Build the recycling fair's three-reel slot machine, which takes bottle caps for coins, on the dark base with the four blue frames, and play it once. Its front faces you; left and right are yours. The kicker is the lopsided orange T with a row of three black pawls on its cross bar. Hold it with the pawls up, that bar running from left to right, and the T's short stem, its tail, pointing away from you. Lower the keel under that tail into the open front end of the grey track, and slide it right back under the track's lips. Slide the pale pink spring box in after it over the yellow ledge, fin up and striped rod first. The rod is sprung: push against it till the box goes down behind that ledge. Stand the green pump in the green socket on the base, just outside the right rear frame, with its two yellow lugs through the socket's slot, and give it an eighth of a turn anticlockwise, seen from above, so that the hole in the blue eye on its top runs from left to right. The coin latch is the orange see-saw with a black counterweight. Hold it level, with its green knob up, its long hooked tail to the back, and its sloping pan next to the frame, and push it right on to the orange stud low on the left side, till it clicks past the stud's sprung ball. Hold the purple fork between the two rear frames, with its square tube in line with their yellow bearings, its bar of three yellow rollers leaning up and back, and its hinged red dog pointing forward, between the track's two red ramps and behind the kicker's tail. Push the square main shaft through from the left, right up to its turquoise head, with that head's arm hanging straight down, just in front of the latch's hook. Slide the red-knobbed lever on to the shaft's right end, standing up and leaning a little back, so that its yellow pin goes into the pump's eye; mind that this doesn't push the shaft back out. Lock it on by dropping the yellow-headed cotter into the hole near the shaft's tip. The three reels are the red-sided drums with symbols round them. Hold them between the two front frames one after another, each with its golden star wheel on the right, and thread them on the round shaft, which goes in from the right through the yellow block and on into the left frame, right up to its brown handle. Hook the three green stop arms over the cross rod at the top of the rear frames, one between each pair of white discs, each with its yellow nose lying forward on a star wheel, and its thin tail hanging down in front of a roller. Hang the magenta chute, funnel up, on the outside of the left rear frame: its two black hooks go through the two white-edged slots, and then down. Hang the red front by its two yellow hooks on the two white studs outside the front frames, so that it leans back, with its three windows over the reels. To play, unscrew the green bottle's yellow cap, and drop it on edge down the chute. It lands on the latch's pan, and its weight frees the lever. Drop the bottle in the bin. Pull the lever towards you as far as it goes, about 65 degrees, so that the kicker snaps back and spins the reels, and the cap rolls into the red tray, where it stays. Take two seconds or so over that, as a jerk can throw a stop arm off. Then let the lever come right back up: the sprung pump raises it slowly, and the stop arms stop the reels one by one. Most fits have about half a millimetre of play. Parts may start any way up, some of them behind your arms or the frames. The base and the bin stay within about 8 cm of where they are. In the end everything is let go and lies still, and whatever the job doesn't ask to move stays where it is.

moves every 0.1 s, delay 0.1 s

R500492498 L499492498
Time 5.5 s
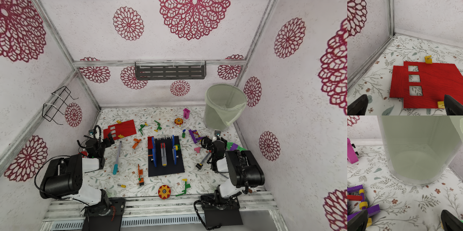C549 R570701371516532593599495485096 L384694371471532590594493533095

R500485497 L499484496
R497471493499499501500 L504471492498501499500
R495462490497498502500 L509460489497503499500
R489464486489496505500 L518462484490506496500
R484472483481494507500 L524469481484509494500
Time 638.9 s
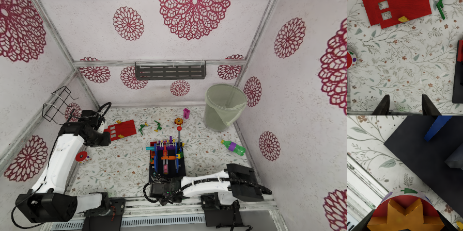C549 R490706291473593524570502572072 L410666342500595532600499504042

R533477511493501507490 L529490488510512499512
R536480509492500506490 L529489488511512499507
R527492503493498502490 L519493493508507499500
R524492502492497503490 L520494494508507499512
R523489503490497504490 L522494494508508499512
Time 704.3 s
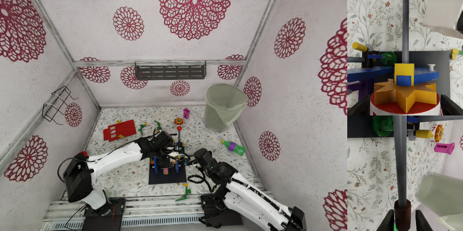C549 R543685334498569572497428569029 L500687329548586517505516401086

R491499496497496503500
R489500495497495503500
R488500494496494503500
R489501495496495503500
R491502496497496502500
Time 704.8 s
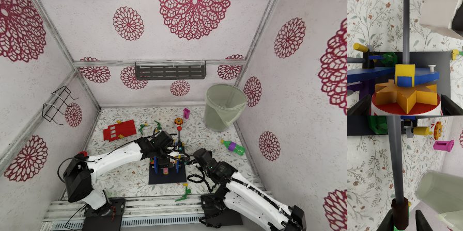C549 R542684334497569572498427569029 L500686330548586517505517402086

R493503497497497501500
R496503497498498501500
R498502499
hold
hold
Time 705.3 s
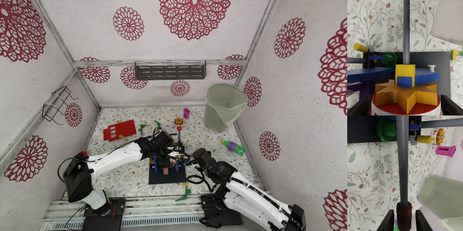C549 R540685333494571570497429571029 L500686330548586517505517402086

hold
R501500500501500500495
R501499500501500500495
R501500500500500500495
R501501501500500499495
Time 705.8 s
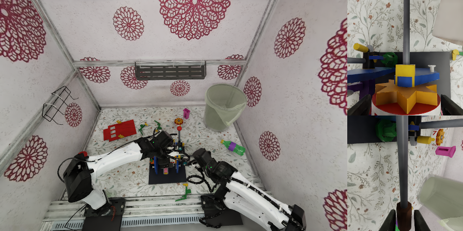C549 R540684332493570571497429570024 L500686330548586517505517402086

R501501500500500499495
R500501500500500499495
R500501500500500499495
R501501501500500499495
R501501501500500499495
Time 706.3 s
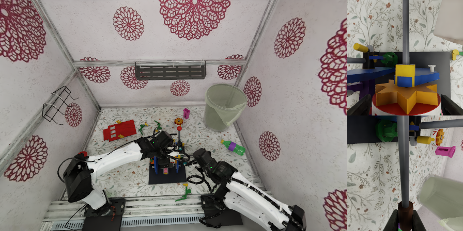C549 R540684332494571570497429571017 L500686330548586517505517402086

R500500501500500499495
R500500500500500500495
R500500501500500500508
hold
hold
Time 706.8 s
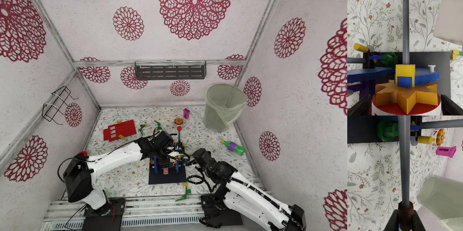C549 R540685332494571570496430571017 L500686330548586517505517402086

hold
R500500500
R501500500500500500500
R503501499500502499500
R506501499500503499500
R508501499500504498500
R511502499500506498500
R510502498500505498500
R510502498500505498500
R510502498500505498500
R510502498500505498500
R510502498500505498500
R510501499500505498500
R509501499501504498500
R507501500501503498500
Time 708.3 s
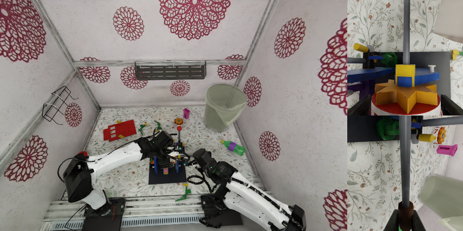C549 R541685332495571570498430571017 L500686330548586517505517402086

R506501501501502498500
R503501501
R502501501
hold
hold
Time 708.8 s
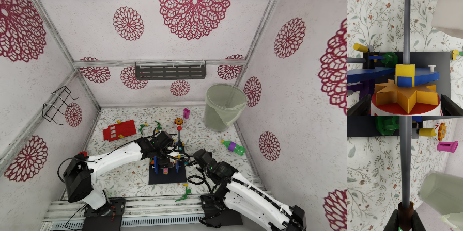C549 R543685332498571571498429571017 L500686330548586517505517402086

hold
hold
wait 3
R499499501500500500514
R499499501500500500514
R496500499499499501509
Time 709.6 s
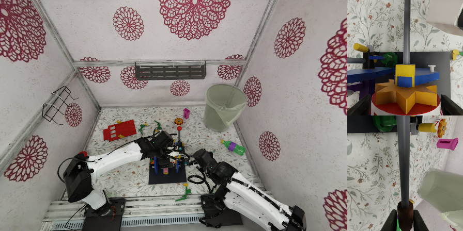C549 R545685333501570572499428570030 L500686330548586517505517402086

R493501498498497502500
R492501498498496502500
R493501498498497502500
R493501498498497502500
R495500498499497502500
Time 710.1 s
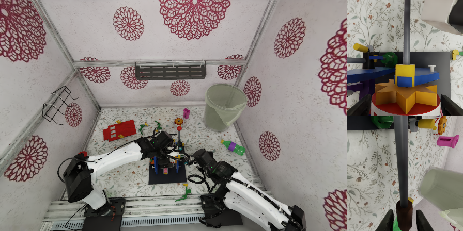C549 R545685333501570571499429570030 L500686330548586517505517402086

R496499499
R497498499
R498498500
R499498500
R500498501
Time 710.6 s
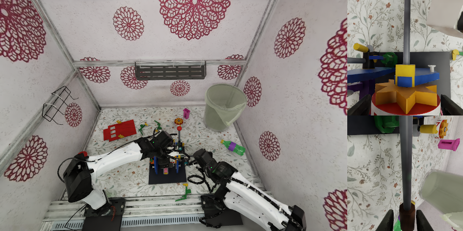C549 R543686332499571570499430571030 L500686330548586517505517402086

hold
hold
hold
R500496498 L498497500
R499494496 L496494499
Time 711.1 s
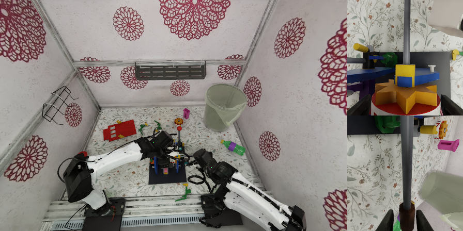C549 R543685332498571570498430571030 L500686330548586517505517402086

R499487490 L491486497
R501481485 L486477495
R505473479500504500500 L479465495500499500500
R509469476499506499500 L474453496500497499500
R511466488499510500513 L471452500500492498500
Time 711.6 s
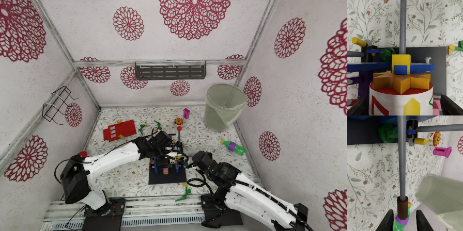C549 R540678327492570571496429570030 L497684328546587516505515401086

R513465502499514501513 L469457502499488498500
R512466514498517502507 L466465503497485499500
R510478511498513500500 L474476503497488500500
R505478512498512502514 L474477505497486500500
R503476514498512504514 L472477505497485500500
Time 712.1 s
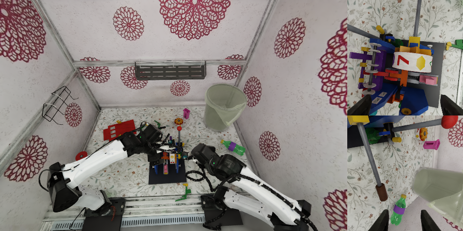C549 R540663329497570571509429570049 L487672328545587520518513402086

R500467519498514507507 L467473507498482500500
R499476515498511506500 L472474506500485499500
R498479515498512507513 L470475506500483499500
R497482518496514508513 L467478506499481500500
R497477521497515509507 L465479508498480500500
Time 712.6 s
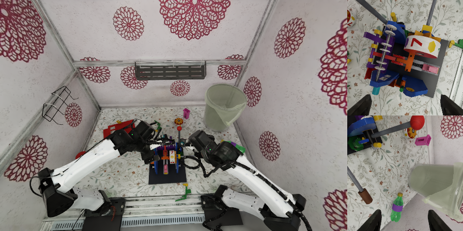C549 R537652337502571570524431568068 L477667330541588524535509407086

R494478526498517512514 L460477509498478500500
R494482528497519513513 L456477509498476500500
R496489521497516511507 L463481506498480500500
R494494524497518512513 L461483505498479500500
R494498525497519513513 L458484505497477500500
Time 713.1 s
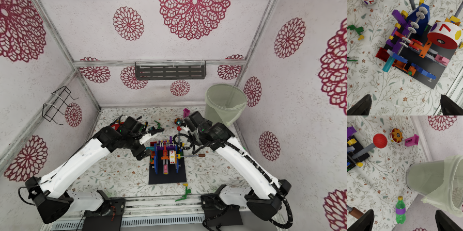C549 R533643348505572569544436563084 L465663333535589529555506416086

R496498521497516510507 L465486505498481501500
R495503524498518511500 L462485505498479501500
R494506526497520513500 L459486505498478501500
R496505521498516511500 L465488504499481500500
R494509526498518512500 L462487503499479501500
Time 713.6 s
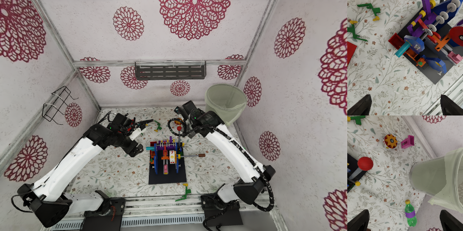C549 R528643360509575566566446552093 L450661336526591533575502434086

R493510527498520514500 L460488503498478501500
R494506524499517512500 L465489503499481501500
R493512526498518512500 L462491503498480501500
R493515527498519513500 L460492502498479501500
R495511523499516511500 L466491502499482501500
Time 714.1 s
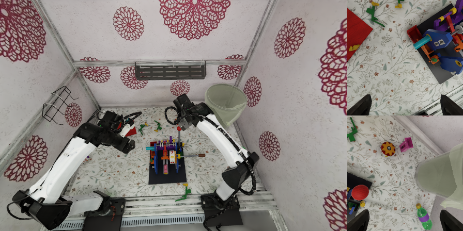C549 R523646371511577563581456539093 L438660338518592534588500453086

R495518525498518511500 L465493502499481501500
R493521527499519513500 L464495502499480501500
R494517525499517512500 L466495502499482501500
R494524526499517512500 L465499501498481501500
R493526527500518512500 L466502501498482501500
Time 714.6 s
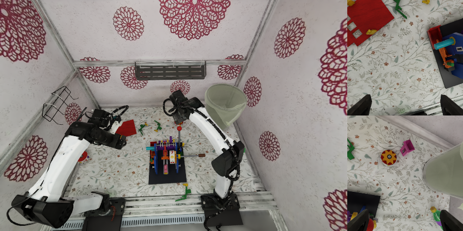C549 R520653380513580559592468524093 L426661340511593535596499474086

R492526528501517512500 L466504501497482501500
R491531529500517512500 L466510500496482501500
R492534529500517512500 L468514500496482502500
R492535530501517513500 L467518502495481502500
R494526522502513510500 L475512503497486502500
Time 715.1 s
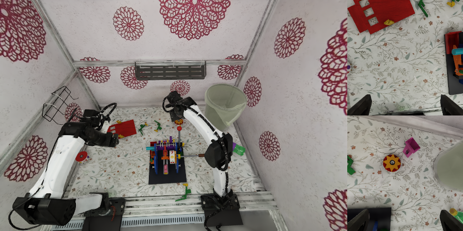C549 R516664389514582555597478508093 L415663340505594533600497493086

R494527521502513509500 L484506503499491502500
R494531521502513509500 L491502502500495502500
R494541524500514509500 L494500500500496502500
R497537519499511507500 L494500500500496502500
R498539518499511507500 L494501499500497502500
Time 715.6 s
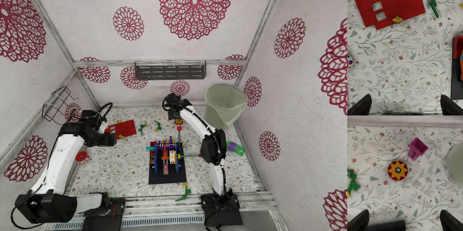C549 R512677397513583553599488494093 L412666341503595532600497501086

R498538518500511507500 L494501499500497502500
R497544519500512508500 L494500499500497502500
R497551518498511507500 L496499499
R498553516497511506500 L497499499
R499544513498509505500
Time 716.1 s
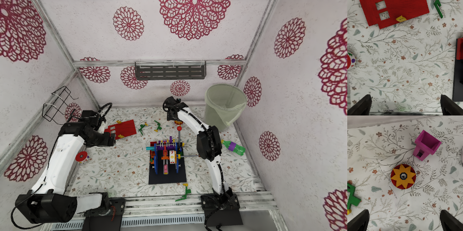C549 R509688403512584553599496484093 L410666341500595531600499503086

R500535511499508505500
R503530511500506504500
R505529511500505502500
R507530510498504501500
R508530508498504500500
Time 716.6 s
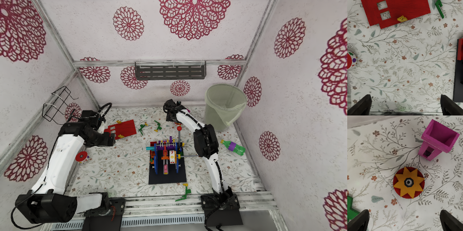C549 R508698408510584553598501479093 L410666341500595531600499504086

R507527506498503500500
R506521506498503500500
R506521504
R507522504498502499500
R506519505
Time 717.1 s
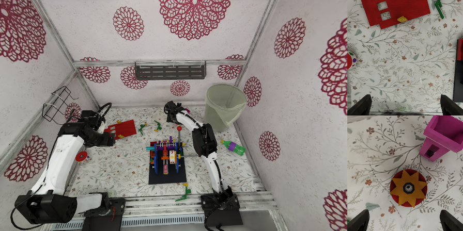C549 R509704409511585552597501478093 L410666341500595532600499504086

R506517505
R506516503
R506516501498502499500
R507514500497502499500
R506513500497502499500
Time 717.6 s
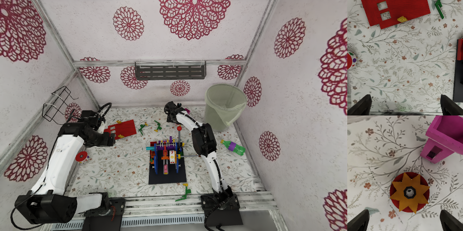C549 R508705411511584553597502477093 L410666341500595532600499504086

R506513500497502499500
R506512500498502499500
R505509500
R503503500
R502502499
